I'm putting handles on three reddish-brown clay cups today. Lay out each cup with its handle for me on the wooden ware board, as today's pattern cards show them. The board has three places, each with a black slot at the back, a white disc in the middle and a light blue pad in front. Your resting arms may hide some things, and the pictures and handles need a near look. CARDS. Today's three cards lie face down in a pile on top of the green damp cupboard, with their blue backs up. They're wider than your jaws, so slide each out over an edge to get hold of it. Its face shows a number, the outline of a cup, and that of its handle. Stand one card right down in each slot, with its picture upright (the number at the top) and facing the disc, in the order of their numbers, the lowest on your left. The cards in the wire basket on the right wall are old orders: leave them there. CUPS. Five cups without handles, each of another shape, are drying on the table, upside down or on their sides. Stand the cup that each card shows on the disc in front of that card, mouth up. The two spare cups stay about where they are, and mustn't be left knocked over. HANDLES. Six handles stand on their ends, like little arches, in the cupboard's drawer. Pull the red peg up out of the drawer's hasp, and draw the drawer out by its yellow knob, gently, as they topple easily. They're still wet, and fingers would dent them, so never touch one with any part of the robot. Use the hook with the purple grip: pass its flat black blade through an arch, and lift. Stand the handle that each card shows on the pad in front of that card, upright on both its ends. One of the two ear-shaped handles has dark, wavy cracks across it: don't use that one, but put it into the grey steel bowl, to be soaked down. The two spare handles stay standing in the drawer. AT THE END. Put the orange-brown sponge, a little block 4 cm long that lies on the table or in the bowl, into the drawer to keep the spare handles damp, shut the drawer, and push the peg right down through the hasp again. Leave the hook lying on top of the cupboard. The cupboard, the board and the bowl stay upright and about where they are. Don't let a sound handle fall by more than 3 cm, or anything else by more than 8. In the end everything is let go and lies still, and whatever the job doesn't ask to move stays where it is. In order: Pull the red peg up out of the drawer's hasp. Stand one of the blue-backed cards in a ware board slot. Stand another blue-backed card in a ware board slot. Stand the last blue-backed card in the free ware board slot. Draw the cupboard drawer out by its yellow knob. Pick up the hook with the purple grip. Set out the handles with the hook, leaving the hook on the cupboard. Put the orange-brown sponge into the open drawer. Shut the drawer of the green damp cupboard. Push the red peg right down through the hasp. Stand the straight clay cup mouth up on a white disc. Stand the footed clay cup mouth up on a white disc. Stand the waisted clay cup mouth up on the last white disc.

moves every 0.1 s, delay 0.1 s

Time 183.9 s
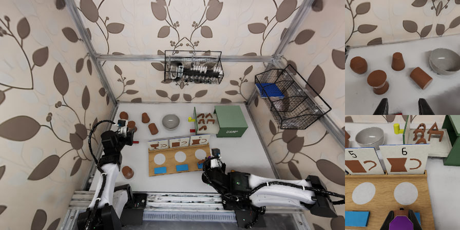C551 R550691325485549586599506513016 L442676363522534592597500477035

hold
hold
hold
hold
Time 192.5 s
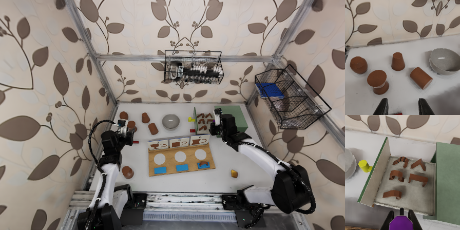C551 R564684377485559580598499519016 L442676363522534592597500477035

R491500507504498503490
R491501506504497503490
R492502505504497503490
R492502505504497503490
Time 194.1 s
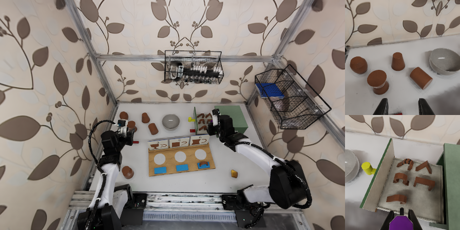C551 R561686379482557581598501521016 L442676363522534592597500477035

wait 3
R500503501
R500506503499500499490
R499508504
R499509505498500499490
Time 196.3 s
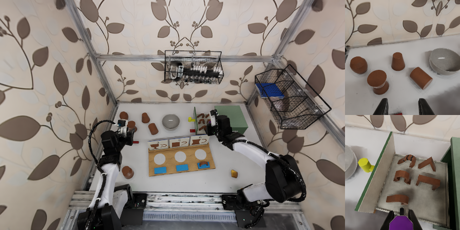C551 R560691381482559578598501522016 L442676363522534592597500477035

R495495516
R495495516
R495495516
R495496515
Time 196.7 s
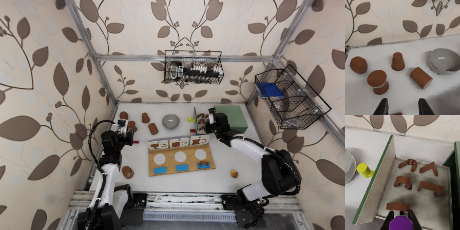C551 R559692385482560578598500522016 L442676363522534592597500477035

R497483510504500501490
R499472504507500502490
R500469501507500502490
R501468499508500502490
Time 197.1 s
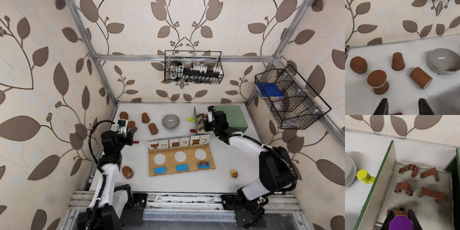C551 R558690388482558579598501522016 L442676363522534592597500477035

R501467498508500502490
R502468497507500502490
R503471493502500501490
R505474490498501499490
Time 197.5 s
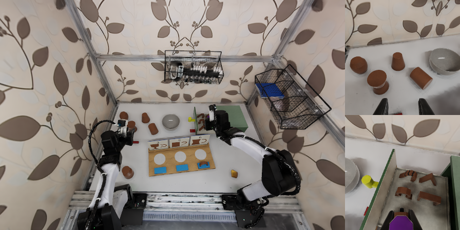C551 R558685387481555581598501522016 L442676363522534592597500477035

R507461483497502498490
R509450476497504498490
R510444461498505499490
R510444448499505499490
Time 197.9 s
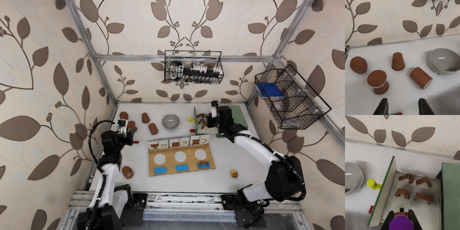C551 R559673385482555582598500521016 L442676363522534592597500477035

R507453437498506500490
R507459434497507500490
R505472440497508500490
R504482446497509500490
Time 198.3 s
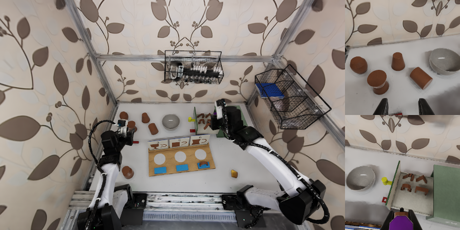C551 R558655368482552584598501520016 L442676363522534592597500477035

R504491451498510500490
R501502455498510499490
R499508457499510499490
R499515459499511499490
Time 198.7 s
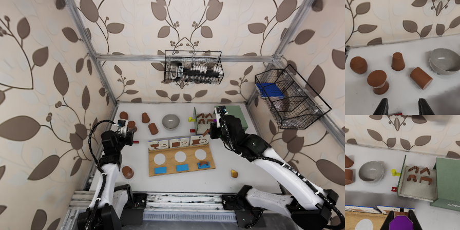C551 R553651353483551584598502519016 L442676363522534592597500477035

R506517472498511498490
R504521477498511497490
R498522477500510497490
R489527473500508496490
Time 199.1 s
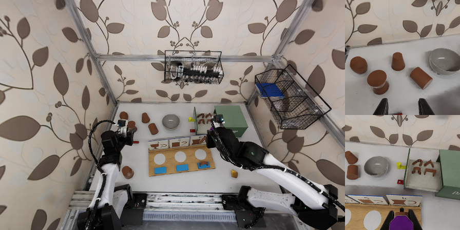C551 R548654343485552584599504516016 L442676363522534592597500477035

R492525478500507495490
R495526483501508496490
R495526483502508497490
R489530479503506498490
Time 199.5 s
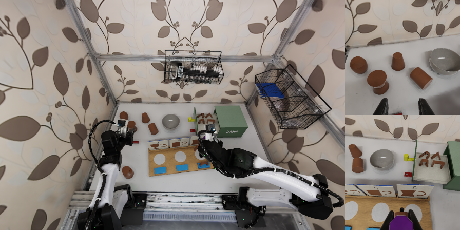C551 R540660335485552584599503516016 L442676363522534592597500477035

R494525484503506497490
R493524488503507499490
R490523491504507502490
R484528488505506503490
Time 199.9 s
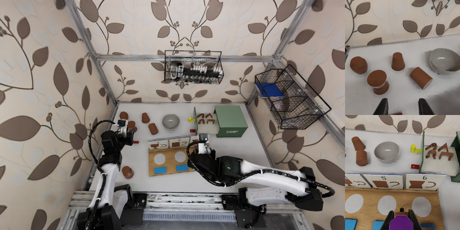C551 R532669330485553584599504515016 L442676363522534592597500477035

R489524491505505502490
R490523491504505501490
R492521492504505501490
R492524491503504499490
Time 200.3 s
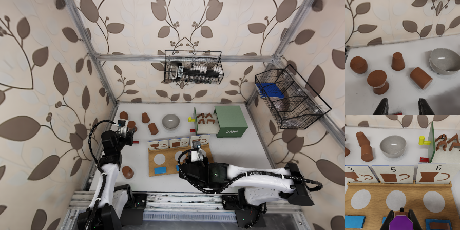C551 R525677325484552584599507515016 L442676363522534592597500477035

R495524492503503498490
R499519495504503498490
R503515497504503498490
R505513499504503497490
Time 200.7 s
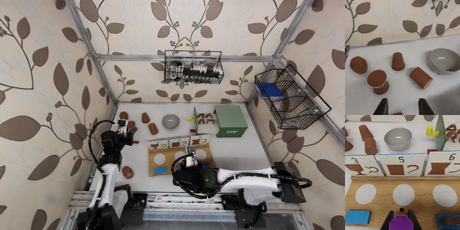C551 R520684322483553583598509515016 L442676363522534592597500477035

R507512500504503496490
R508511500505503495490
R508511500505502495490
R509511500505502495490
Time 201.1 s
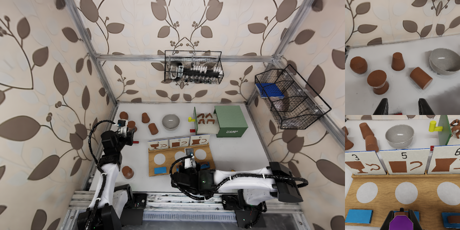C551 R518687322482553583598510515016 L442676363522534592597500477035

R509510500505502495490
R509508500505502494490
R510505501505503494490
R512503502504503494490
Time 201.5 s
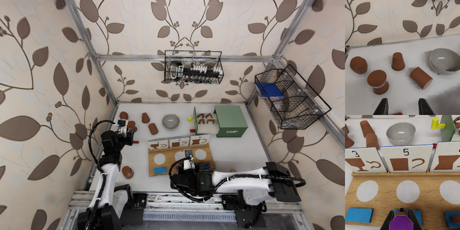C551 R517690321482553583598510515016 L442676363522534592597500477035

R513502502504503495490
R513501502504503495490
R513501502505503495490
R512502501504502494490
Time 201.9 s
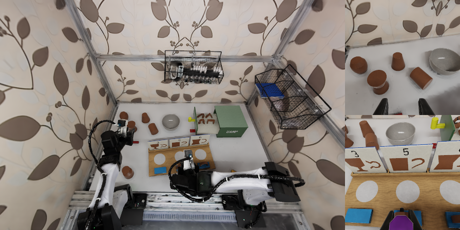C551 R517690322482552583598510515016 L442676363522534592597500477035

R510502501503501495490
R506501500502501496490
R504500500
hold
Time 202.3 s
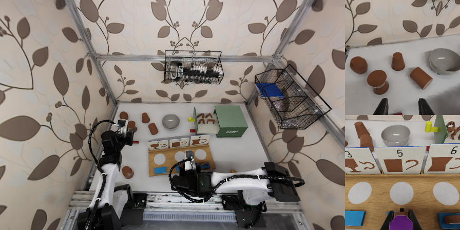C551 R520691322486550585599505513016 L442676363522534592597500477035

hold
hold
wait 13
R498505500499500499490
R497510500499500497490
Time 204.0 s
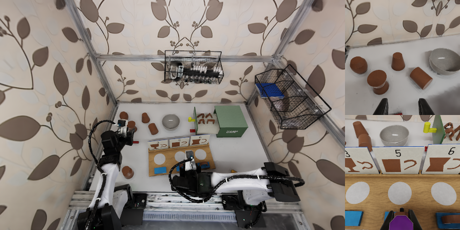C551 R520691322487550586599503513016 L442676363522534592597500477035

R497513500499500496490
R498512500499500496490
R498510500499500497490
R498510500499500497490
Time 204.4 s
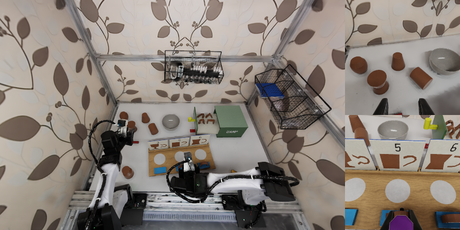C551 R520695322490551585599498513016 L442676363522534592597500477035

R498507500
R497506499
R495504497
R494504497
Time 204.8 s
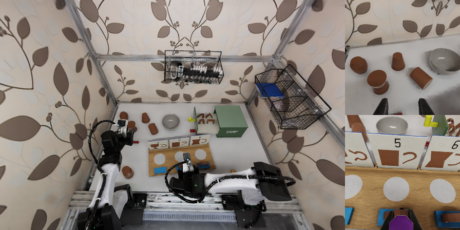C551 R520697322491552585599495513016 L442676363522534592597500477035

R496503495
R498500493499500501490
R500499494
R501499496
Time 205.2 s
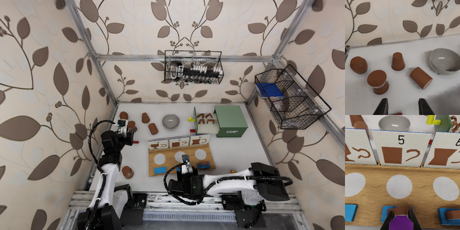C551 R518698320490552585599496514016 L442676363522534592597500477035

R503501499
R503501500
R502501500
R502501500
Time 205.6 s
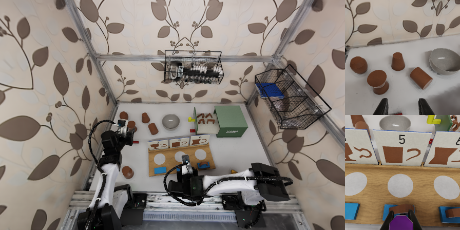C551 R518698319490552585599497513016 L442676363522534592597500477035

hold
hold
hold
hold
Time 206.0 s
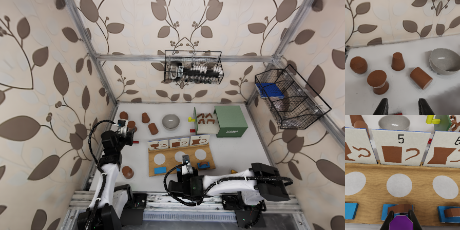C551 R519698319491552585599496513016 L442676363522534592597500477035

hold
R501500498
R502500497499500499490
R503500494
R503500492
R503501490498500500490
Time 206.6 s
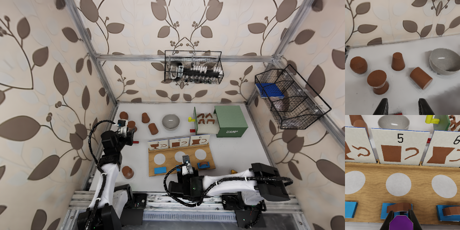C551 R519698318491553585599495513016 L442676363522534592597500477035

R504501490
R505500488
R506500486
R505489486497496499490
